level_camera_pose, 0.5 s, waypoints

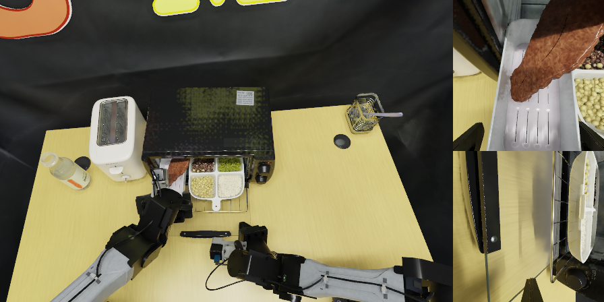R 35 768 142, -31 61 73, 0 -77 64, 1. L -172 728 216, -4 71 70, 100 -1 6, 92. Camera 835, -1 90 44, 100 1 0
R509692285469561573500423564001 L457682304496571570600499506092

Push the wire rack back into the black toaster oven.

R509692286469561573500423564001 L457674300497571570600499506092
